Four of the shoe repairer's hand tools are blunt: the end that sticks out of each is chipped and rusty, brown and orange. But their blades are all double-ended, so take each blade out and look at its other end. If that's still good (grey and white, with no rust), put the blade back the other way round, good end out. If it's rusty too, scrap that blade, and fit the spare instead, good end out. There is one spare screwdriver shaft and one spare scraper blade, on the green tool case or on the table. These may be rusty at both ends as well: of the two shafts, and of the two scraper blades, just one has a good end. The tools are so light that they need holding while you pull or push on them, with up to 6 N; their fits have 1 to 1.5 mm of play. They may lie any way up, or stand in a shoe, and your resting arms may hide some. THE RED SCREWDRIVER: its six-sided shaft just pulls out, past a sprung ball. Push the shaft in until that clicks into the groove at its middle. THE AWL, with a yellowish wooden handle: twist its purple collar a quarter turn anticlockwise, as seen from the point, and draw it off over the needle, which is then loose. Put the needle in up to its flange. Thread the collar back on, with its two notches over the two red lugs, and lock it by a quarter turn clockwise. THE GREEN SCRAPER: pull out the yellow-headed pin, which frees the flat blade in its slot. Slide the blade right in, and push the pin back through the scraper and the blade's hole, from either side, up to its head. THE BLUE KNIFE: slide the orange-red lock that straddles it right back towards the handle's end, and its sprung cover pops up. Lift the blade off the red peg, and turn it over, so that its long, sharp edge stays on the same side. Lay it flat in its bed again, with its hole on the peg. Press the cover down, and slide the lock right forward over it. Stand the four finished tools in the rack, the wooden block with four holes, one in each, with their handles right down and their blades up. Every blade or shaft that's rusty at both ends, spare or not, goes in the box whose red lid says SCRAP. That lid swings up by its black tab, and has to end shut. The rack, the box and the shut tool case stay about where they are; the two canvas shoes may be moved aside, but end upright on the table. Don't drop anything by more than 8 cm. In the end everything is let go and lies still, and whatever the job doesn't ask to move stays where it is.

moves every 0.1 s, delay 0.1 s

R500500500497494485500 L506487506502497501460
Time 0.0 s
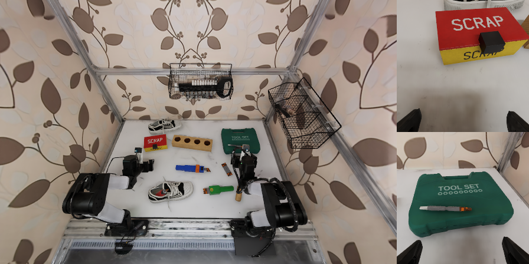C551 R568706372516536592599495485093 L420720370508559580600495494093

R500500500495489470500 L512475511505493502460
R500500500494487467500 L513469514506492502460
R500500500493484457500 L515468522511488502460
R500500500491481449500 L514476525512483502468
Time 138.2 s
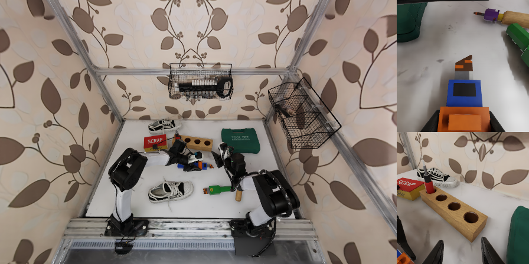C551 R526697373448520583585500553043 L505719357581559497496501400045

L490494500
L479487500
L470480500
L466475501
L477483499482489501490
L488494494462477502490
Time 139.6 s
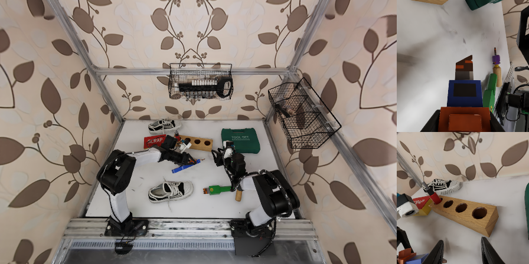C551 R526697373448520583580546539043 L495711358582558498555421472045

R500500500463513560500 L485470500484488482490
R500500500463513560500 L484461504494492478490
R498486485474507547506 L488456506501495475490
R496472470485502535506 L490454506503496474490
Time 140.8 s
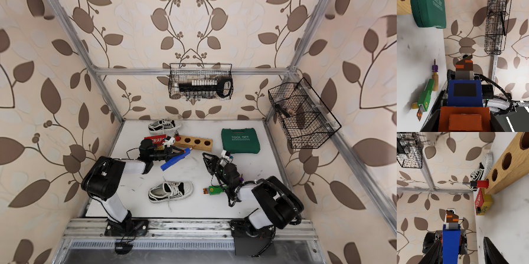C551 R509689358437505577507600499048 L483684358600504507504400496045

R481482508507501509500 L499501506500498498490
R483485506506500508500 L499505507499497499490
R487485505506500507500 L499507508499497500490
R488486505505500507500 L499508507499496501490
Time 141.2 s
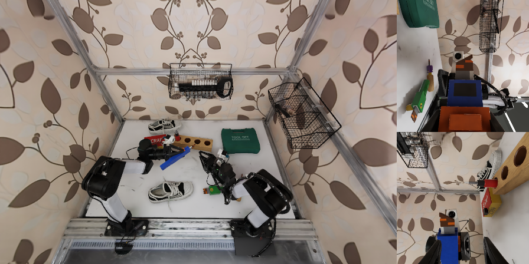C551 R504687360437499577501600502048 L483682358600501506501400494045

R489488503505500506500 L499505506499497501490
R488489503504500506500 L499502505
R489490503504500505500 L499502504
R490490502504499505500 L500502503
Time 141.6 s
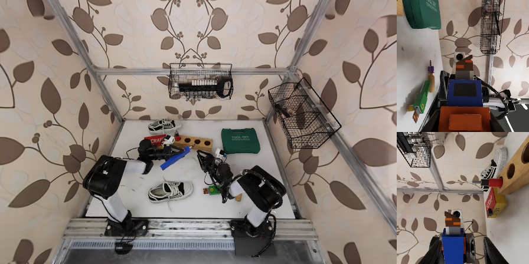C551 R501687361437496577498600504048 L482683359600501508502400495045

R493489501503500504500 L500501501
R495490500503500503500
R496490500503500503500
R496490500503499503500
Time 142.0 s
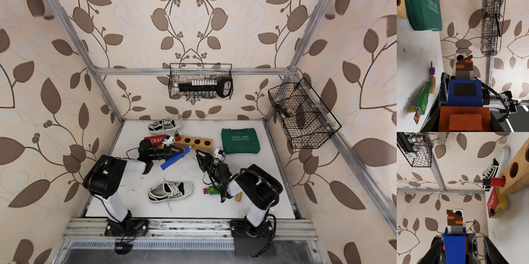C551 R500687362437495577497600504048 L482683360600502509502400495045

R496491500503499503500
R496492500502499502500
R496494500
R497497499 L501498500
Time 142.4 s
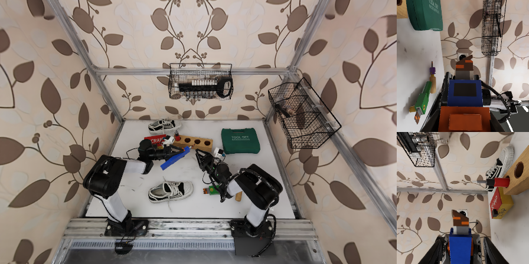C551 R499685362437492577495600506048 L482684360600502509502400496045

R499498499 L501498501
L501498500
L500498500
L500498500
L501498500
R491499509498499500500
R481498519497498500500
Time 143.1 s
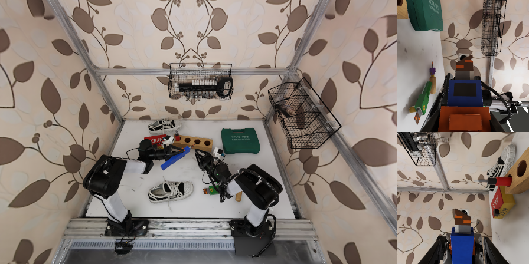C551 R499685362437491577494600506048 L482684360600502509503400496045

R476498525497498499500
R476507525495498498500
R484516514494498496500
R491518506494498496500
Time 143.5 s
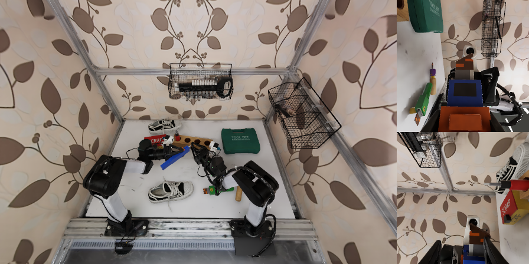C551 R493679370437488577491599508048 L481684361599502512503400496045

R495517501495498496500 L503499495
R495516500495498496500 L503499494501503499490
R496515500496499496500 L503499494501503499490
R496515500496499497500 L502499494500503500490
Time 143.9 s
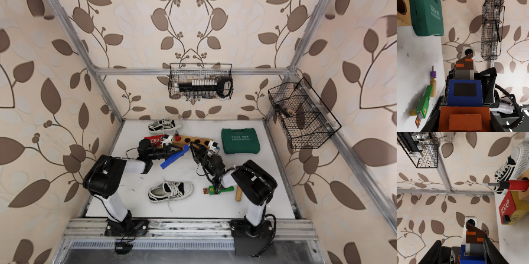C551 R492680371437489577492599507048 L481684362599502513503400495045

R496513500497499497500 L502500495
R497508500498499498500 L501500497
L496500504
R501495500 L496500507500496500490
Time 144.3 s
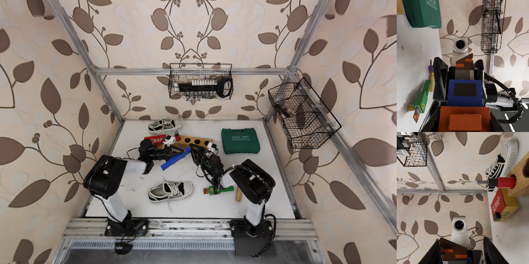C551 R491685371435495576495600502048 L483683359600502507502400495045

R501495500 L496501506500496500490
R501495500 L497500505500497500490
R501495500501500501460 L497500505
R501495500501500501460 L498501504
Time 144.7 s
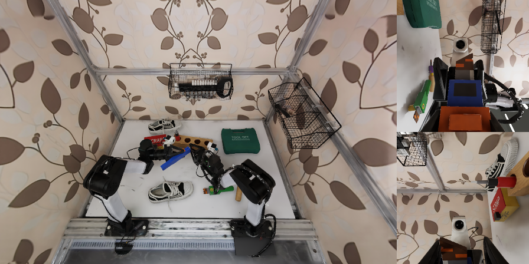C551 R491685371435495576495600502039 L483683359600502507502400495045

R501497500501500501470 L499500502
R502500500500500500478
R502500499500500500478
R502501499500500500478
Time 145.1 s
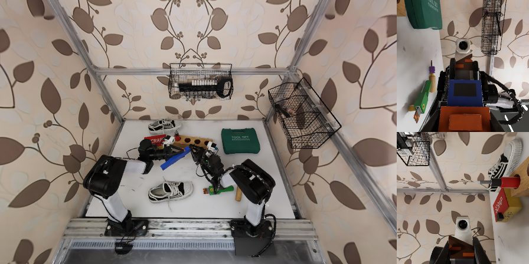C551 R490684371435494576494600504023 L482684359600502508502400495045

R501501499 L491500494
L482500487
L475500480
R503499501 L472499479
R503499501 L477498484
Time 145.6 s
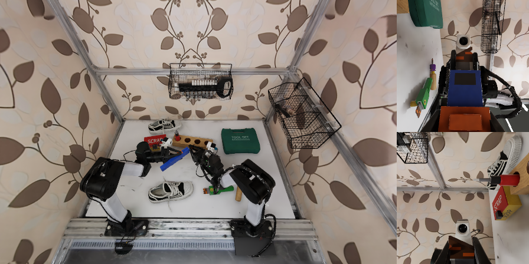C551 R490684370434494575495600503023 L478684355600502509502400496045

R503499500 L481498487
R502499500 L483498489
L484499490
L485499492
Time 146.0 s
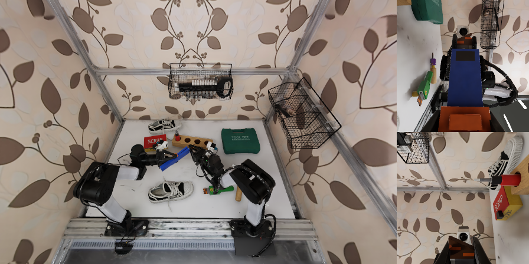C551 R490684370434494575494600504023 L474684351600501508502400496045

L487499493
L489499494
L491499497
L493499499
